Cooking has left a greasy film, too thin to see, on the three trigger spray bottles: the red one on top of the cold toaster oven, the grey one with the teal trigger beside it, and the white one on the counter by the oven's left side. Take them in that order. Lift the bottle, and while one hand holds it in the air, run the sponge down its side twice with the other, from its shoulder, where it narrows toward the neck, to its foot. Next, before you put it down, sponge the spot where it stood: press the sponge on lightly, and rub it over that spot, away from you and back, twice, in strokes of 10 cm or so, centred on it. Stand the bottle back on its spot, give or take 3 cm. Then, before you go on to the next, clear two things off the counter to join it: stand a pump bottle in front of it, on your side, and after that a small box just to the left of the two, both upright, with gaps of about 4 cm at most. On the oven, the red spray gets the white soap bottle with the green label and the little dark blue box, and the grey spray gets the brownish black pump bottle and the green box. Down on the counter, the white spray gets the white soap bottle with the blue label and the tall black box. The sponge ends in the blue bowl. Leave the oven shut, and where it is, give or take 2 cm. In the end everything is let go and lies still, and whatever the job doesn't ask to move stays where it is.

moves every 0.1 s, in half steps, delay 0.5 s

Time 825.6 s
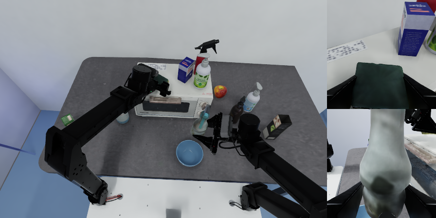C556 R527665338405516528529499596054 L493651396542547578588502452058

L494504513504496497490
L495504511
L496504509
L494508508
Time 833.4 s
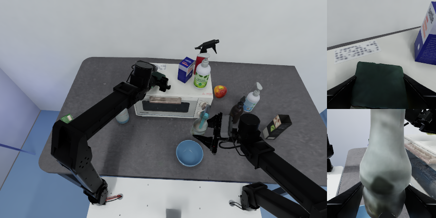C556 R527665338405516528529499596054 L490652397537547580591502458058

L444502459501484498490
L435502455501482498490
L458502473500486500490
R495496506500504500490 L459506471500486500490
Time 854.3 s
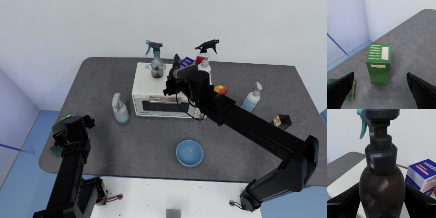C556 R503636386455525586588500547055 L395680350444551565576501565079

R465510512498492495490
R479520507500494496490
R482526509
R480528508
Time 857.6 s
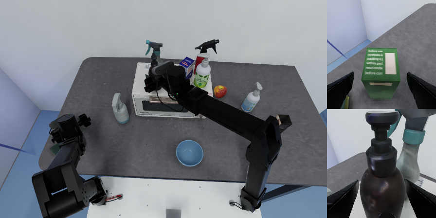C556 R487645393447526581584499555070 L386689359447552567579501562079

R491516445501516503500 L500500500499500502462
R473528451502522505500 L500500500500500500464
R471532464502522505500 L500500500500500500465
R470532470502522505508 L500490500500500500465
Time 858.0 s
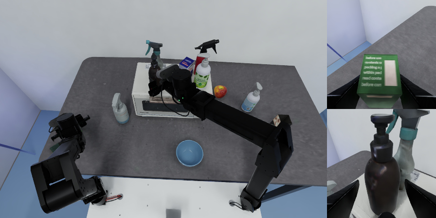C556 R492643384447526581584499555070 L385689360447551568579501561037

R465534472502524505508 L500480500
R457540465503524504500 L500472500
R475524479503518504500 L498474504
R476520481504516506505 L505468507504504502490
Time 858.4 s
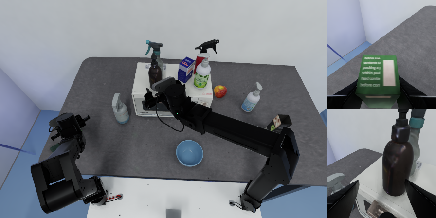C556 R487647374454526585588498548070 L385689361447551568579501561035

R467524481503520508505 L511456510502506501490
R452542470502520505500 L515444514504508502490
R472528480501514503500 L513462511502506501490
R476528490503512504506 L517474511500508500490
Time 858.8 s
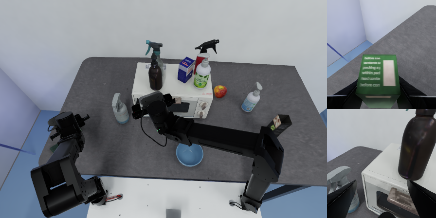C556 R480655368465524591593498536078 L385686360447552567579501561035

R467534495505514504506 L522474513500512500490
R454554489503514504500 L524464519504514502490
R471538490501510503500 L515472514504510502490
R477532498503510504505 L507484508
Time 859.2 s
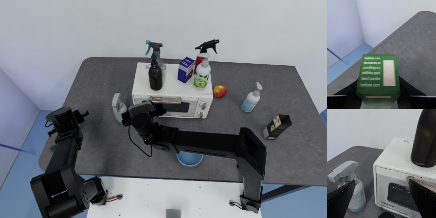C556 R472662363472523593595498530082 L387679362449551569581501559035

R468538502505510504505 L502490505
R458560499504510502500 L502488505
R472542498502506501500 L501488507
R476536499503508504500 L500492504
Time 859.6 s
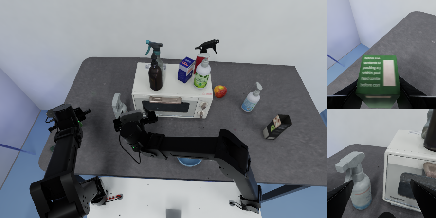C556 R465670361477522595597498524087 L391675364454552572585502553035

R468542502504510506500 L500492504
R462560499504510502500 L498494504
R475546497501506498500 L499496502
R481532497502506501500
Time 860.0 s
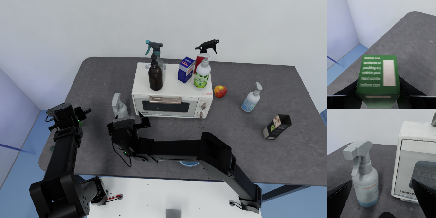C556 R458679362481520596598498520091 L391675364454552572585502552035

R483526503503508504500
R484536501502506501500
R486534497
R489524499502504501500
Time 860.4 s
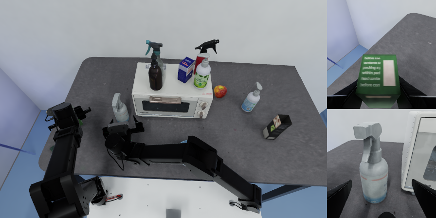C556 R452688362484518597599499516091 L391674364454551573585501552035

R496514498
R498514499
R494514499
R494518499500506500500
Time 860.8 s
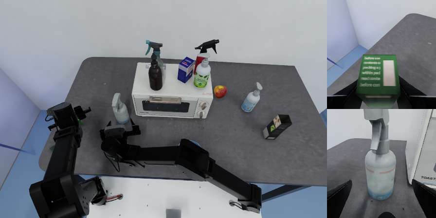C556 R448692362486517598599500515091 L391674364454551573585501552035

R495520497
R496522498
R498518499
R501512498
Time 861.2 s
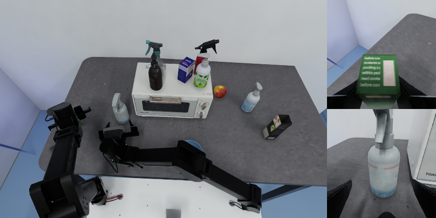C556 R447694363486516598599500514091 L391674364454551573585501552035

R504506497
R504506497
R504508497
R504508497
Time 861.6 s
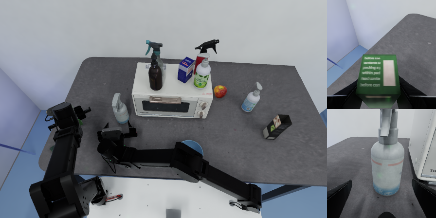C556 R445697363488516598599500513091 L391674364454551573585501552035

R503506499
R501504498
hold
hold
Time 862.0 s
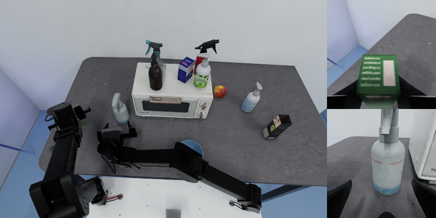C556 R445697362488516598599500512091 L391674364454551573585501552035

hold
hold
L513494509500504500490
L527488518500508500490
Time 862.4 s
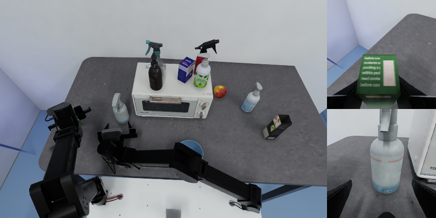C556 R446697362489516598599500511091 L391674364454551573585501552035

L546478529500516500490
L555474534498518499490
L547480527498516499490
L558470535498522499490
L576456546496532498490
L581438553498540499490
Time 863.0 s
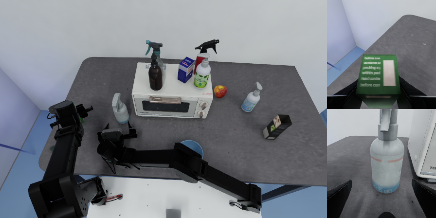C556 R446698362489516598599500511091 L397671369460550577589501545035

L576436549497542501490
L568438542495542502490
L567438540495542502490
L569440536496542500490
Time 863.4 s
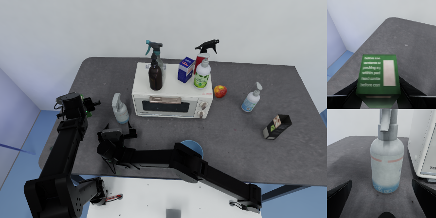C556 R446698362489516598599500511091 L409662378474549583596501530035

L573446533496544500490
L574460527496542500490
L572470522496538500490
L564480516496530500490
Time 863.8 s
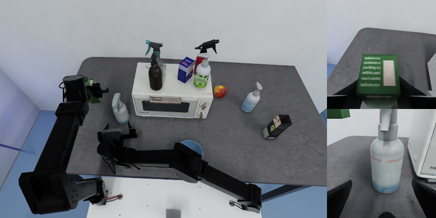C556 R446698362489516598599500511091 L420649387493549587600502507035

L567484513496528500490
L572486513497528501490
L578486514497530501490
L579486512496530500490
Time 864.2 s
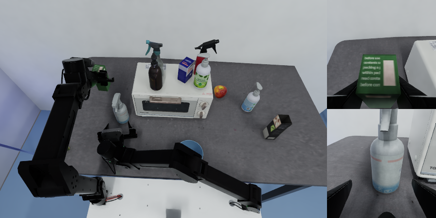C556 R446698362489516598599500511091 L433639394515549586598502482035

L580486510496528500490
L579488507496528500490
L552496503496518498490
L554502504496518498490
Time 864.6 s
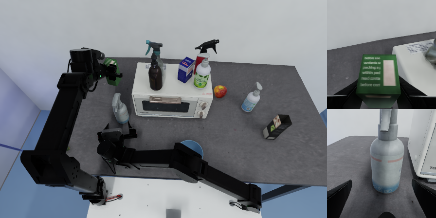C556 R446698362489516598599500511091 L447634399531549581593503463035

L559502507497520501490
L566502506497522501490
L540504500496514500490
L525518499496508498490
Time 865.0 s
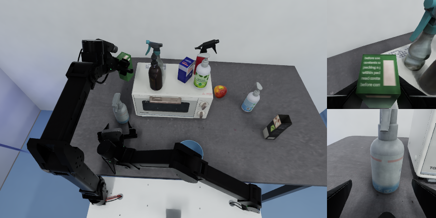C556 R446698362489516598599500511091 L460631401542550576587502451035

L521528499496508498490
L524530501496508498490
L522522500498508499490
L516520499500506500490
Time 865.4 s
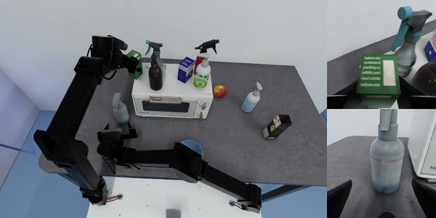C556 R446698362489516598599500511091 L468631403548550572582503443036

L512520499
L507520499
L505516498
L506516496
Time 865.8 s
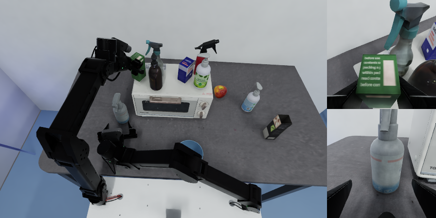C556 R446698362489516598599500511091 L471635403550551570581502441036

L506510496
L505504498
L505504498
L506504496
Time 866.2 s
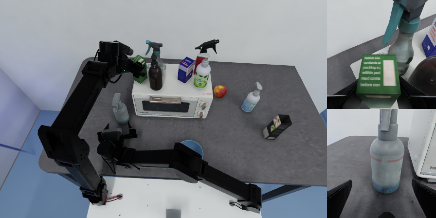C556 R446698362489516598599500511091 L471638403550551570580502440036

L506504496
L506506496
L505504498
L504504497
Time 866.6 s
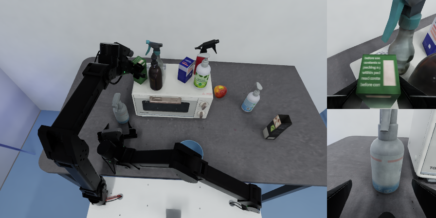C556 R446698362489516598599500511091 L472639403551550570580502440036

L504504497
L501504498
L501504498
L501504498
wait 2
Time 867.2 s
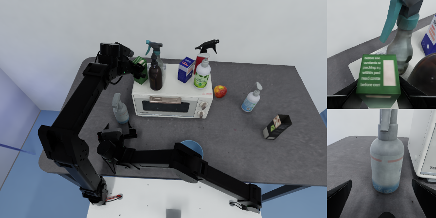C556 R446698362489516598599500511091 L472639403552550570580502439036

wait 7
L500502500498500499522
L500502500498500499522
L500502500498500499518
L496500503
L496498505
L496498505
L496498503
L489490490
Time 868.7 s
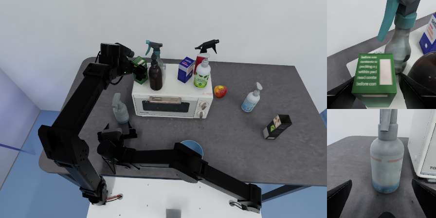C556 R446698362489516598599500511091 L473639403552551569579501439056

L481482480
L476474468
L475474461
L467486455499496502500
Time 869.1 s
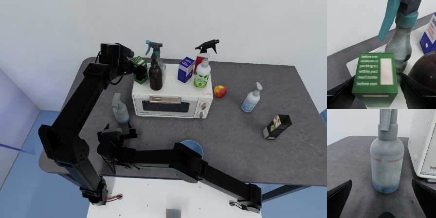C556 R446698362489516598599500511091 L472640403552551569579501439056

L458494453499492502500
L449514455496482503500
L444528459496476503500
L452528470499476502500
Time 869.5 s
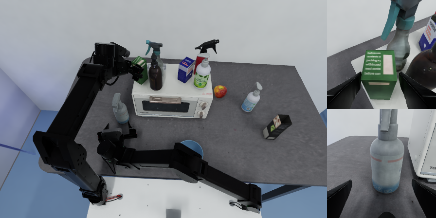C556 R446698362489516598599500511091 L468635398551550570580501440056

L452528474500474500505
L447532472500470500505
L452528474500474500500
L451528476500472500505
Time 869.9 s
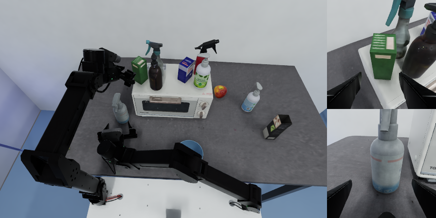C556 R446698362489516598599500511091 L459637388544552573586501448056

L446532474500470500505
L450528475499472502500
L450526475502472501505
L445528471502470501500
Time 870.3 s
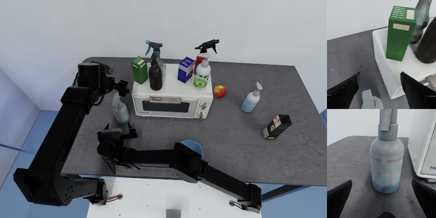C556 R446698362489516598599500511091 L450644382530554579593501463061

L451524474500474500500
L449522473500472500505
L443526470500470500505
L449524473499472502500
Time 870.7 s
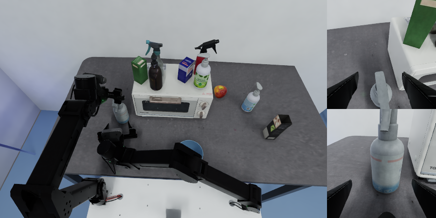C556 R446698362489516598599500511091 L440650376516555582598501480068

L449522473500472500505
L444524468500470500505
L450522471500474500500
L450522471500474500505
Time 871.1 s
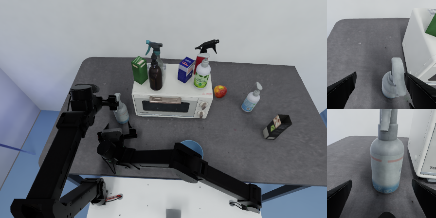C556 R446698362489516598599500511092 L430656370501556583600501498074

L444524468500470500500
L451520472502472501500
L451522469502472501505
L445524466502470501505
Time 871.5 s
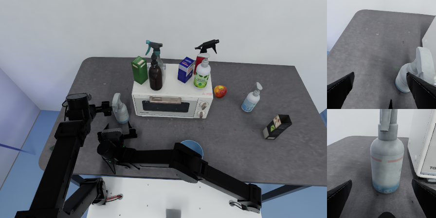C556 R446698362489516598599500511092 L419663363485558580598501518080

L452522470502474501500
L453522468504474502505
L450526462504470502500
L453524464504472502500
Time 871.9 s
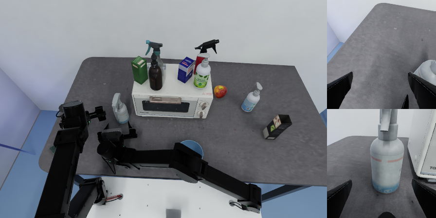C556 R446698362489516598599500511092 L411667357473559576594501533085

L456526463505474503500
L453530459506472505500
L457530461506474505500
L459530460508474506500
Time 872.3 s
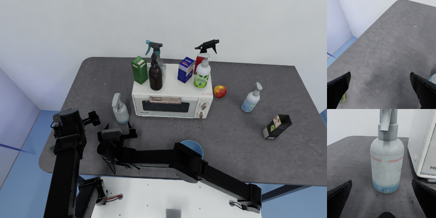C556 R446698362489516598599500511092 L401675349458559569586501552091

L461530461509474509500
L465530463507474508500
L476512477508484506500
L480508481508486506500
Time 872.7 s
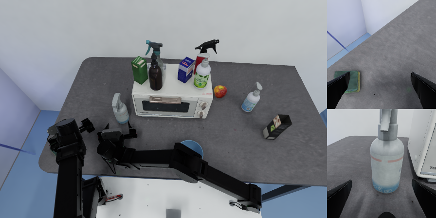C556 R446698362489516598599500511092 L393682341446557562576501565091

L484512483507486508500
L485516481505486507500
L486508484506488505500
L486504487505490504500
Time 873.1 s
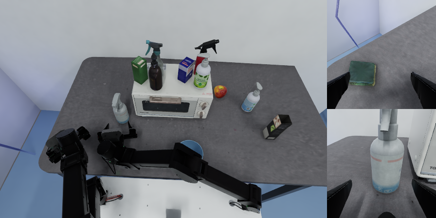C556 R446698362489516598599500511092 L388688334437554556567501575091

L491500491503494504500
L493502492503494504500
L493504492505494504500
L492506489504492506500
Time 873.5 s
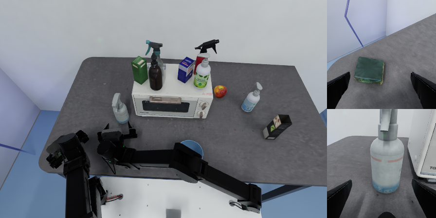C556 R446698362489516598599500511092 L386691331432551552562501579091

L489504490504492506500
L492502494503494504500
L495498497
L496498498
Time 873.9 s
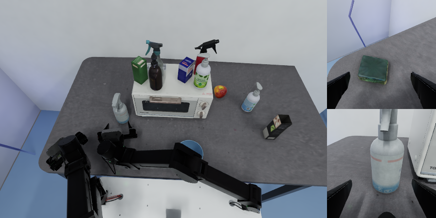C556 R446698362489516598599500511092 L386693330430550550559501581091

L497498496
L497496496
L497496496
hold
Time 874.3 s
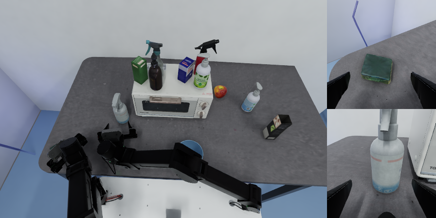C556 R446698362489516598599500511092 L385694329428549549557501582091

hold
hold
hold
R499504520 L493506501499506502500
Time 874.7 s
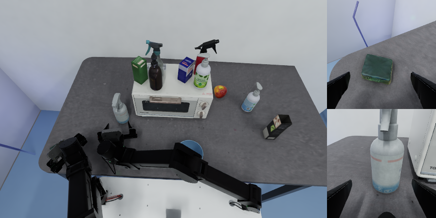C556 R446698362489516598599500511092 L384694329427548549556501583091

R499508539 L487512505499514502500
R500512555 L483512512502522501500
R500512564 L483508516502526501500
R494510562 L482508518501528503500
R492510558 L483510516502530505500
R492512543 L484514519502522505500
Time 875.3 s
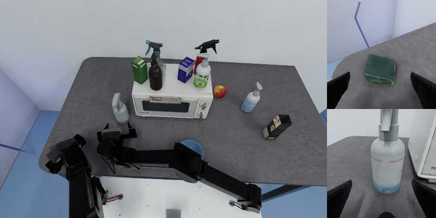C556 R445699366489516598599500511092 L382696328429549550558502581091

R493512532 L485516526503514504500
R494508517501496498460 L483518525505508504500
R496504505501498498460 L481518524505504504500
R496500500500498500460 L481516524505504504500
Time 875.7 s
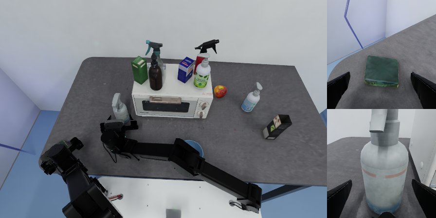C556 R445700377490516598600501510092 L378699328435549558567501574091

R496500498500498500460 L481518524505504504500
R496500498500498500460 L485512522505502504500
R496500498500498500460 L489508519505502504500
R496486498 L497504512503502504460
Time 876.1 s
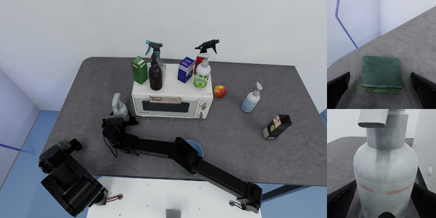C556 R445701382490516598599500510063 L375705332439550561571501570091

R498472499 L500502504502502501460
R501452494500494500490 L502502501500502500460
R503432490502490501490 L504502502500502500460
R504426487504488506490 L504502502500502500460
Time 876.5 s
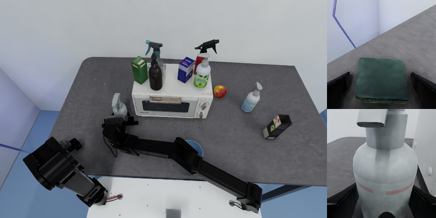C556 R445701382490516598599500510063 L372708335439548562572501570091

R504432487505486509490 L504502502500502500460
R502452492505492509490 L504494502
R498466499505498509490 L504486502
R499472502504500506490 L503480499
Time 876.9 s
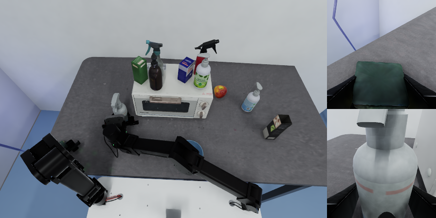C556 R446698380485519597599496516063 L372708336438547563572502570059

R501472503504502506490 L503478499
R501472503503502508490 L505472498499502497490
R501470503505502509490 L510468498499506497490
R501474503503502508490 L525458499498514499490
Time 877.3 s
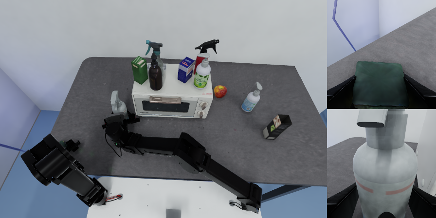C556 R446694378480518596598497521063 L372706336438546563572502569059

R501484503 L536452500498520499490
R504494502 L530466499497518496490
L530476499497518496490
L530474499498516499490
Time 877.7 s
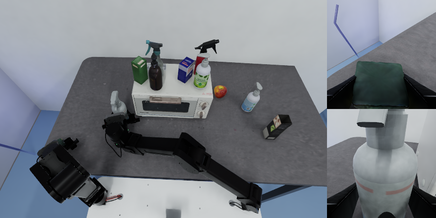C556 R446692378479517596598498521063 L373699336439545565574502568059

L529472501500516500490
L522478500500514500490
L517484502500512500490
L513484502502510501490
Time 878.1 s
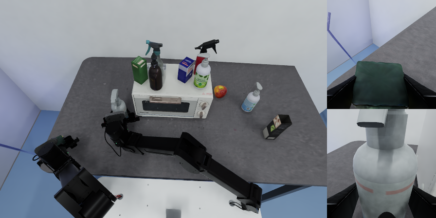C556 R446691378479516596598500521063 L378692336446545571580502560059

L511482501502508501490
L513482502502508501490
L513482502502508501490
L511484501502508501490
